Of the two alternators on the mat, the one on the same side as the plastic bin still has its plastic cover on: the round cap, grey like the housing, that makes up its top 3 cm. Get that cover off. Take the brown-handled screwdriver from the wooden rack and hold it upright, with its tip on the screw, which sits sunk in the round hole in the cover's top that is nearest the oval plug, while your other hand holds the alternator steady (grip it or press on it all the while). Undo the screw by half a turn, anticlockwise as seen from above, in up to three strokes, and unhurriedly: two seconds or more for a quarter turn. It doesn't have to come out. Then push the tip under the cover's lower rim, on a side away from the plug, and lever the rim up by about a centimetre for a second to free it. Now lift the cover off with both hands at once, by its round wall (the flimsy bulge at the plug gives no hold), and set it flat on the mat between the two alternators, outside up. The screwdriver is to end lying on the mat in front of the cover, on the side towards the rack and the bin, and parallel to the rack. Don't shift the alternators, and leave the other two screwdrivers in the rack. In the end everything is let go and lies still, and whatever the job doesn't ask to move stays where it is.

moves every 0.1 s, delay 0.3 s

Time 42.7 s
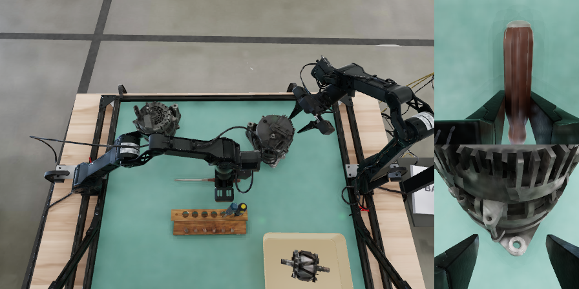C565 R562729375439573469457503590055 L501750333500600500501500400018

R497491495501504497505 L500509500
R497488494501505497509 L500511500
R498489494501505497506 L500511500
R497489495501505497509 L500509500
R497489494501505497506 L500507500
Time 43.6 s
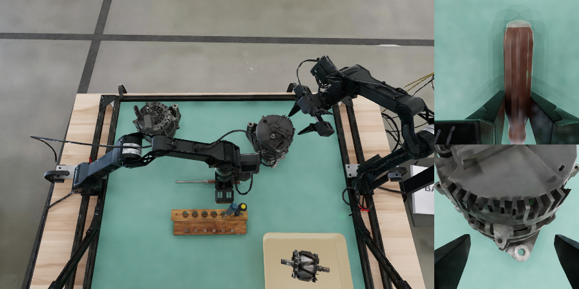C565 R560722372442578477466502594069 L501755333500600500501500400018

R497491496501504498506 L499495500500500501517
R497489495501505497505 L500489500500500500514
R498493496501503498500 L500489500500500500522
R499497499 L499493500500500500515
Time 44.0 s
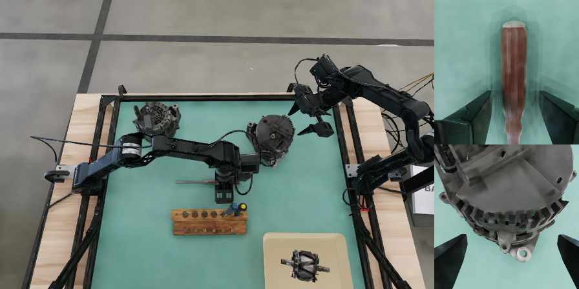C565 R559719371443580480470502595075 L501755333500600500501500400041

L500495500500500500509
L499496500
L500496500
L499497500
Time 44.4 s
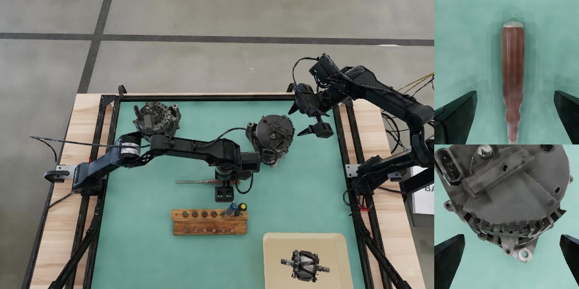C565 R558717370444581483473502596078 L501752333500600500501500400065

L500497500
L500497500500500500514
L500496500500500500514
L500496500500500500509
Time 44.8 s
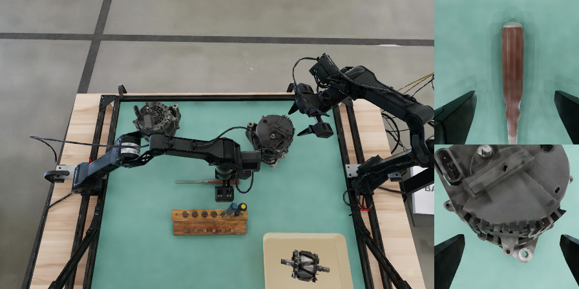C565 R558717370444581483473501596078 L501750333500600500501500400065

L500496500
L500496500
L500496500
L499496500
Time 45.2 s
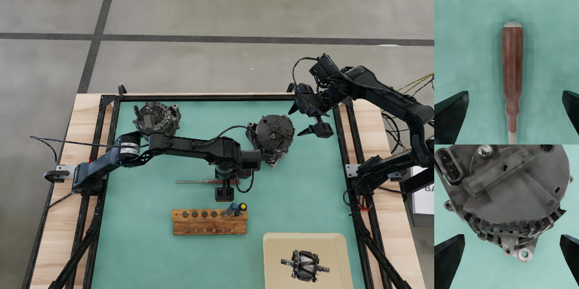C565 R558717370444581483473501596078 L501749333500600500501500400078

L500497500
hold
hold
hold
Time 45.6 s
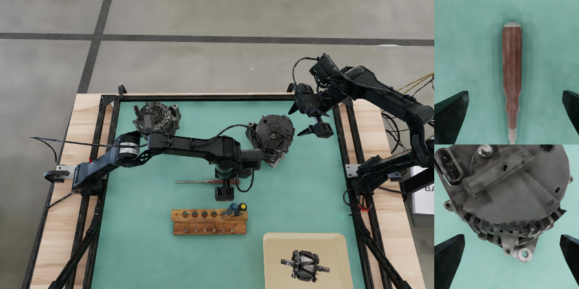C565 R558717370444581483473502596078 L501747333500600500501500400078

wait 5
L502499502500500498500
L508496506500498494500
L517490513501496488500
L524484519502495483500
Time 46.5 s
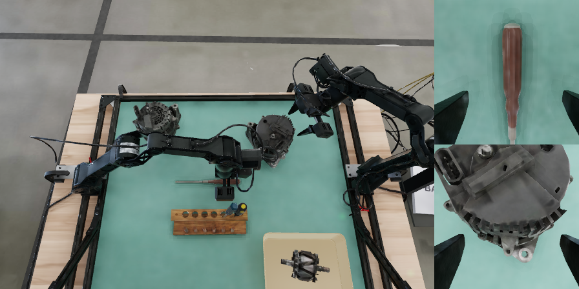C565 R558717370444581483473502596078 L501747333500600500501500400078

L529478524502494479500
L531473528503492476500
L530467532503491474500
L527462533503492474500
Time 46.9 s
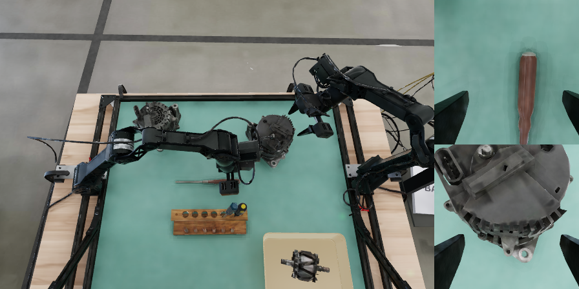C565 R558717370444581483473502596078 L508743339518598502507501400078

L523459532504492475500
L517460530503492477500
L512464525503494480500
L507471519503496485500
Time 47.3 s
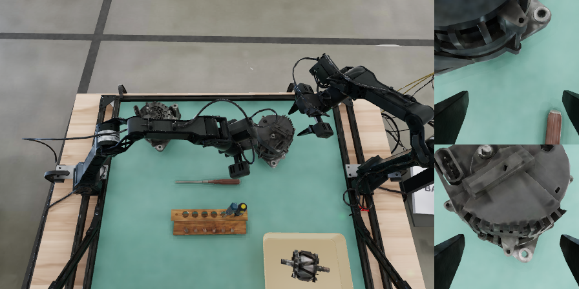C565 R558717370444581483473502596079 L519732350546588509517501402079

L504482512502497491500
L501493504500499497500
L500498501
hold
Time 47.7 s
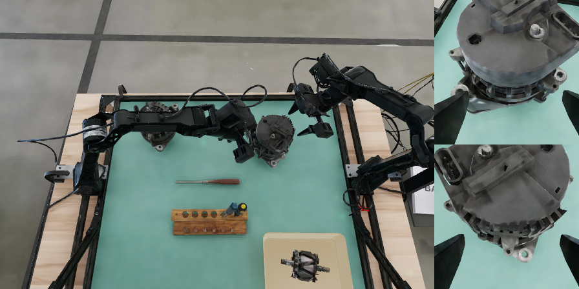C565 R558717370444581483473502596079 L525717361568571519526500404079

hold
hold
hold
R497503499 L505502501
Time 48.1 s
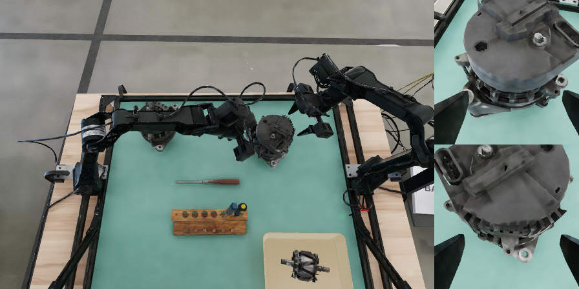C565 R558717370444581483473502596079 L525716361569570519527500404079

R493505497 L509505502
R491506497 L511506502
R491506497 L510506501
R493505497499499500500 L509505502500499499500
R494504498 L508504501
R497502499500499500495 L504502501500499500495
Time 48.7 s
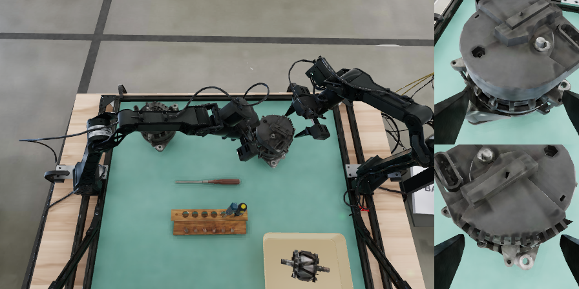C565 R556718369444581483473501596079 L528718362569570519527499404079

R498501500500500500495 L501500501500500500495
R500501500500500500490 L500501500500500500490
R500501500500500500490 L500501500500500500490
R500501500500500500490 L500500500500500500490
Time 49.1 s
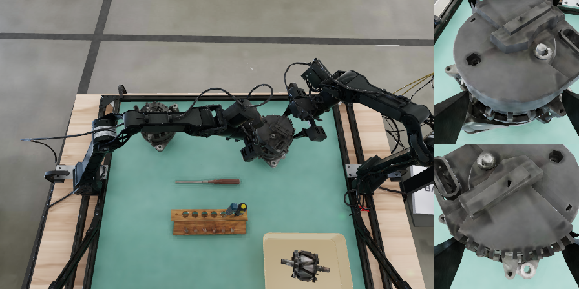C565 R554719368444581483472501596076 L531719362569569519528499404076

R500500500500500500490 L500500500500500500490
R499500500499500500490 L501500500500500500490
R499500500499500500490 L501500500500500500490
R499500500500500501490 L501499500500500500490
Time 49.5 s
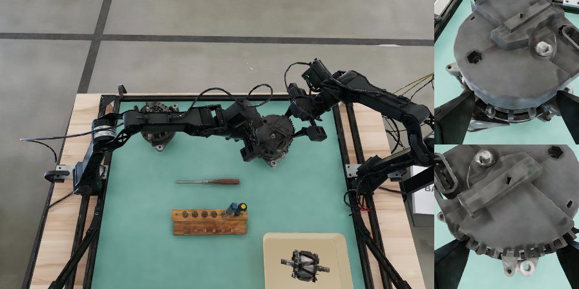C565 R554720368445582483473501596068 L530720362569570520528499404068

R499500500500500501490 L501500500500500500490
R499500499500499500495 L501500500500500499495
R499500499500499500490 L502500500500500499495
R498499500500500501495 L502500500500500499495
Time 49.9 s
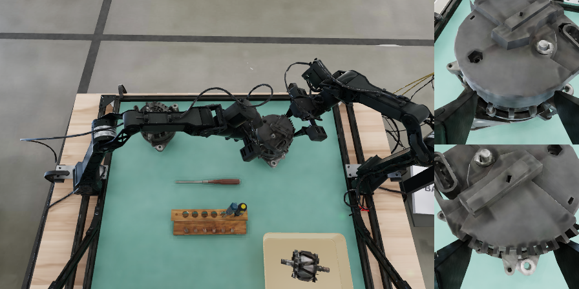C565 R555720368445582483473502596064 L530720362568570520528499404064

R498499499500500501495 L502499500500500499505
R499496499500500501495 L501497500
R498493499500499501505 L501493500
R498488500 L501488500
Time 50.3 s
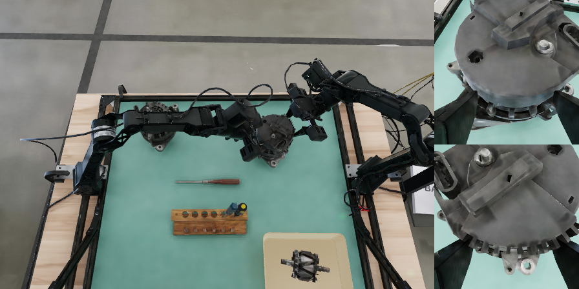C565 R555720369445582483473502596063 L530720362569570520528499404063

R498486499 L501485500
R498484500 L501484500
R499484499 L501485500
R498483499 L501483500
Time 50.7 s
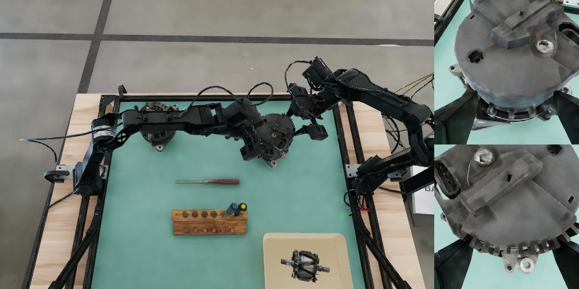C565 R555718369445582483473502596063 L530718362568570520528499404063

R498484500 L501483499
R498490500 L501490500
R498495500 L502495500
R499498499 L502498499
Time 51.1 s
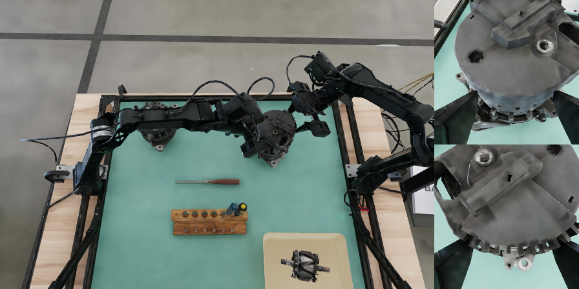C565 R555712369445582483473502596063 L530712362568570520528499404063

R499498499 L502499500
R498499499 L502498500
R498499499 L501498500
R498498500 L502498500
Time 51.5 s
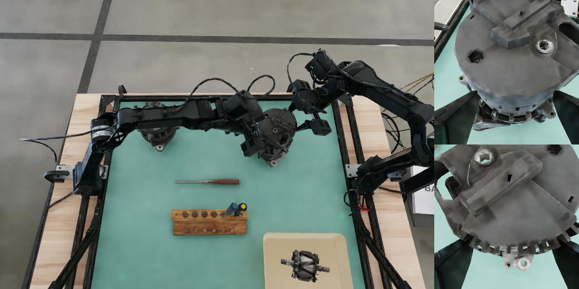C565 R555710369445582483473502596063 L530710362568570520528499404063

R498499500 L502498500
R498498500
L501498500
R498498499 L501498500
R498498499 L502498500
R498498500 L502498500
R493499499500500501500 L496498500500501501500
R487498498500501500500 L490498500
R484498498 L486499501500502502500
R483498499500502501500 L486500500500503502500
R483498499 L487499501499502502500
R485498498500501500500 L488499500499502502500
R485498498500501500500 L487499500499502502500
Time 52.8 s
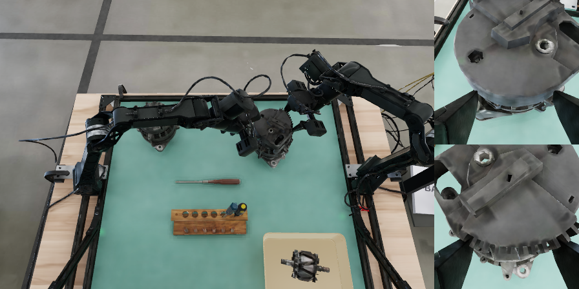C565 R551710368446582484475502597063 L526710362567572518527500404062

R484497499500502501500 L487498501500502502500
R483497499 L487499501500502502500
R484498499501501501500 L488500500500502502500
R484498498500501500500 L487499500500502502500
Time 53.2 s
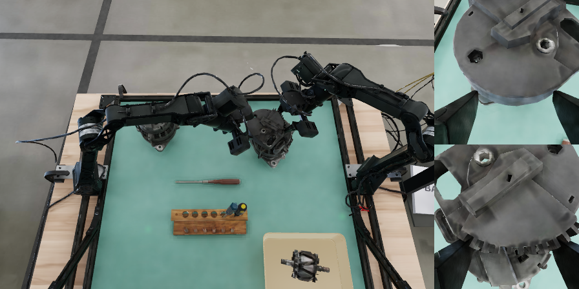C565 R545710368446583486477502597063 L520710363564575515524499403062

R484497498500502500500 L487498500500503502500
R483498499 L486499500499503502500
R484498498500501501500 L488499500
R485498499500502501500 L488499500500502501500
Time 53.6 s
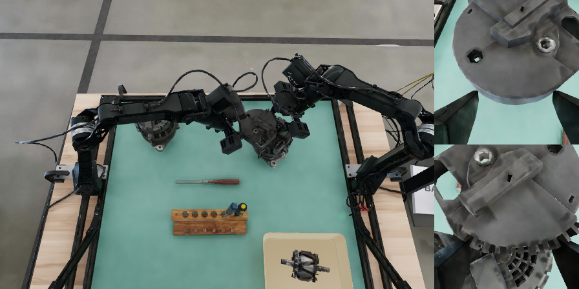C565 R540710367446583487480502598063 L514710363561578513522500402062

R484497499 L487499500500502502500
R483497498500501501500 L487498501500502502500
R484498499500501500500 L488499500500502502500
R485498499500502500500 L488499500500502502500
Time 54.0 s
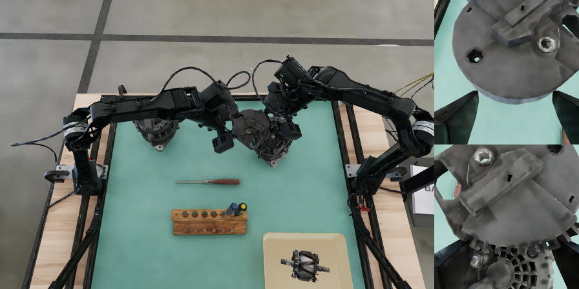C565 R534710367446583489482502598063 L508710363559580511519499402062

R485498498 L488499500500502502500
R485499498500501501500 L488500500499502501500
R485501499501501500500 L488502500499502502500
R486502499501501500500 L490503500
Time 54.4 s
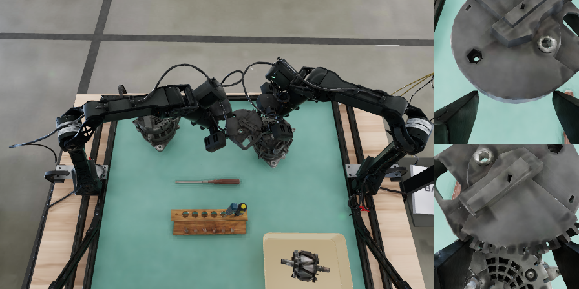C565 R528710367447584490485502599062 L503710363556582509517500401062

R486503499 L491504500500502502505
R487506499500501500500 L492507500
R489507499 L492508500500502502500
R489508499500501500500 L493510500
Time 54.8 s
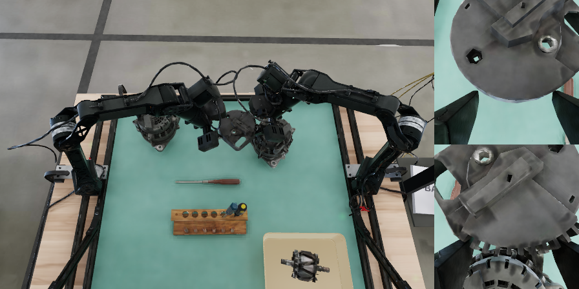C565 R523712366447585492487501599062 L498711363554584507515499401061

R489510499 L494510500500501502500
R489510499500501499500 L493512500
R490509499 L494510500500501501500
R490509500501501500500 L494510500500502501500
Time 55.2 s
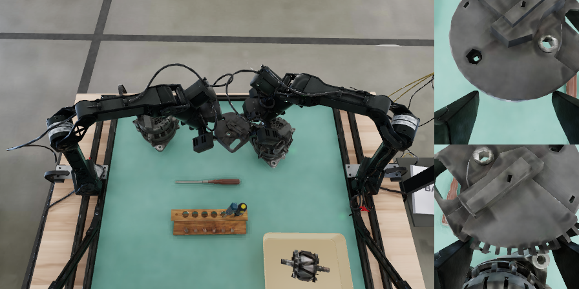C565 R520716366448585492488502599062 L494715364551586506513499401061

R490509499 L494510500500502502500
R490510498500501499500 L494510500
R490509500 L494510500500501502500
R489509500 L494511501
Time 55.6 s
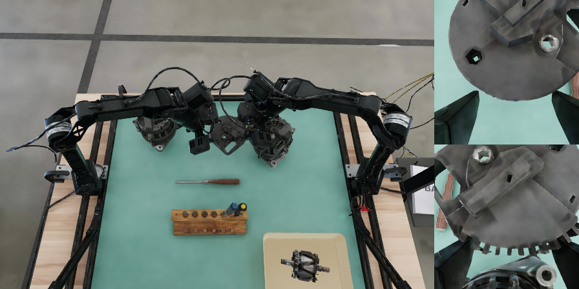C565 R517720366450586493489501599062 L490720364548587505512499401061

R489510500500501500500 L494510500500501501500
R489509499 L494510500500502502500
R490509499500501500500 L494509500
R490509499500501499500 L494510500500501501500
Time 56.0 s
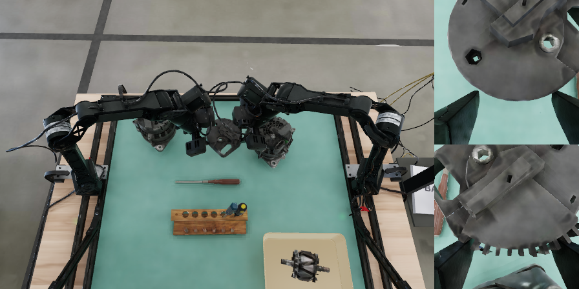C565 R514724365451587494490502600062 L487724364546589504511499401060

R489509499 L494511500500501502500
R489509500501501500500 L494510500
R489509500 L494510501500501501500
R490509500500501500500 L494510500500502501500
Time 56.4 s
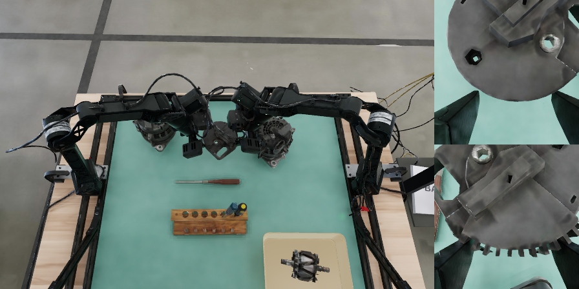C565 R510730365453588495492502600062 L484729364543590503510499400060

R490509500500501499500 L494511500500502502500
R490510499500501499505 L495511500
R491510499 L496511500500501502500
R493510500 L497512500
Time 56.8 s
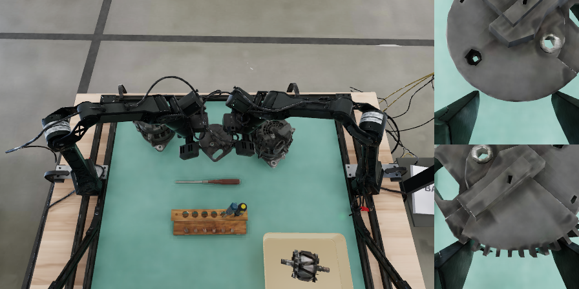C565 R507734365455589495493502600061 L480734364540592503508499400060

R494510500501501500500 L499512501500501502500
R495510500 L500513501500501502500
R496511501500501500500 L501512500500501502500
R497512501500500500500 L501513500500501502500
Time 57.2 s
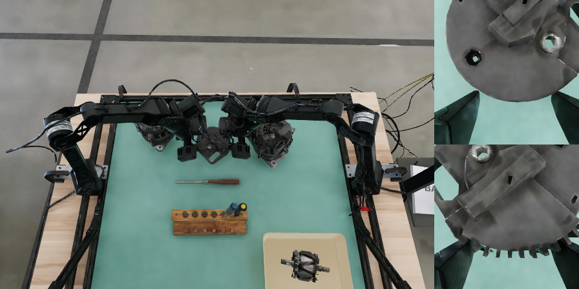C565 R505739365456590496494502600061 L478739364537593502507499400060

R497513500500500499500 L502514500500501502500
R498513500 L502515500500501502500
R497511500 L502512500500501502505
R498510500500501500500 L502511500
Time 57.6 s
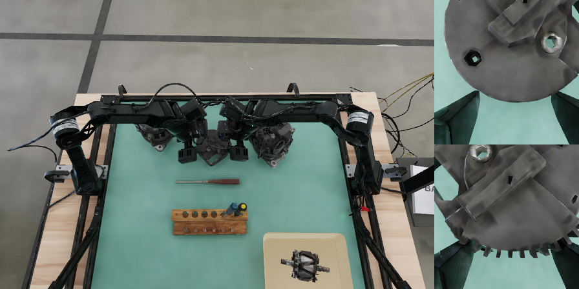C565 R504745365458591497495502600061 L477744364533594501506499400060

R498509500 L503510501501501501500
R498509500 L503510501
R497508500 L503509500500501501500
R497506500 L502508500
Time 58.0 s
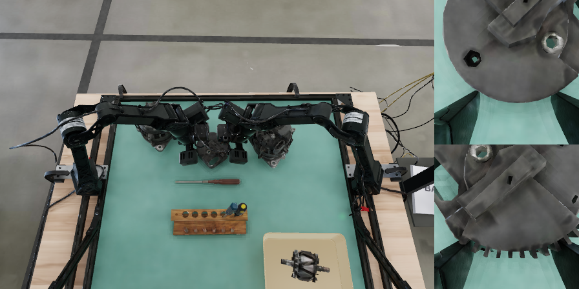C565 R504750364459591497496502600061 L477749364530596501505499400059

R497505501 L503505500
R498502501501500501520 L503502500500500499521
R498500500501500500520 L502501500500500499521
R498499500500500500514 L502500500500500499515
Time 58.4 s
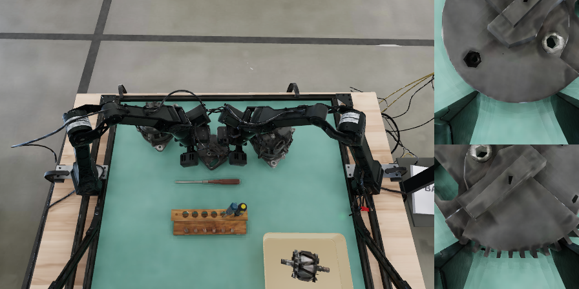C565 R504754364459591497497502600060 L477753364528596501505499400059

hold
hold
hold
hold
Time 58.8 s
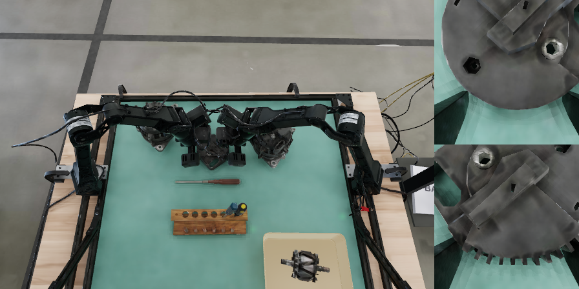C565 R503754364459591497496501600079 L478753364529596501504500400078

R500494500 L500494499
R500489500500500501500 L500488500
R500486500 L500485500
R500485500500500502500 L500485500500500499500
R500485500 L500486500500500498500
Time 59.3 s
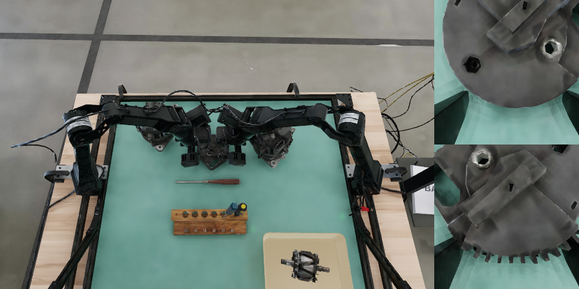C565 R503753364459591497496501600079 L478752364529596501504500400078

R500486500 L500486500
R500485500 L500486500
R501485500500500501500 L500485499500500499500
R501486500 L500485500
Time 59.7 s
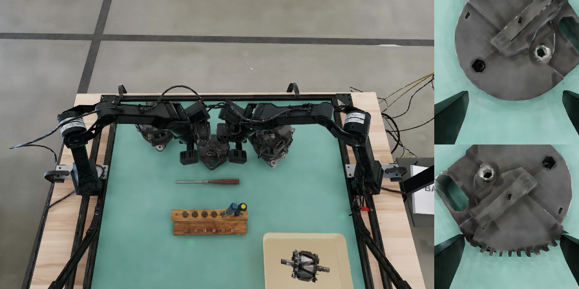C565 R503747364457590497496501600079 L478746364531595501504499400078

R500486500500500502500 L500486500
R500491501 L501491500
R500497500 L500497499
hold
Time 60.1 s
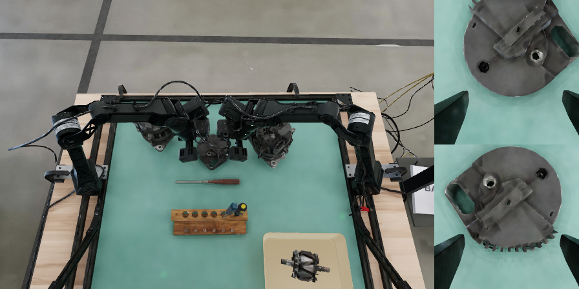C565 R503741364456590497496501600079 L478741364532595501504499400078

hold
hold
hold
hold
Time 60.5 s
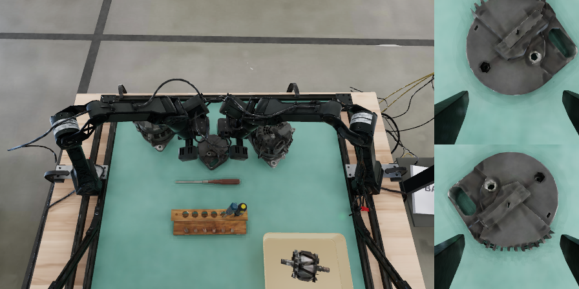C565 R503740364455589497496501600079 L478739364532595501504499400078

hold
hold
hold
hold
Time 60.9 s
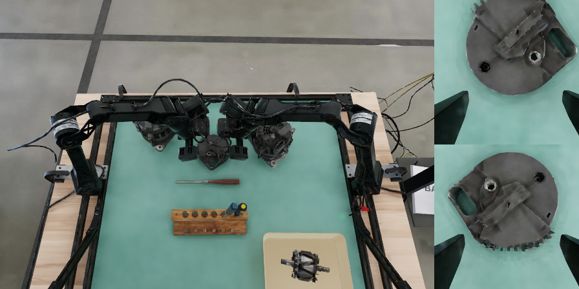C565 R503740364455589497496501600079 L478739364532595501504499400079

hold
hold
hold
hold
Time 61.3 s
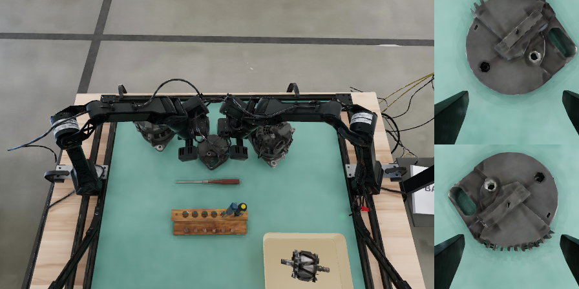C565 R503740364455589497496501600079 L478739364532595501504499400079

hold
hold
hold
hold
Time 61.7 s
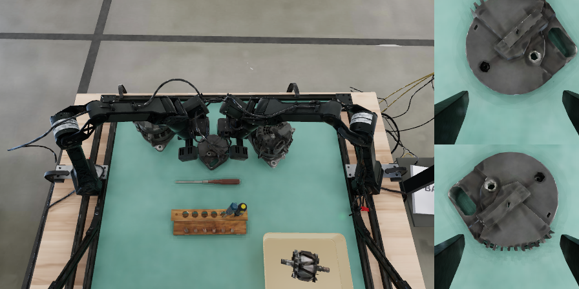C565 R503740364455589497496501600079 L478739364532595501504499400079

done
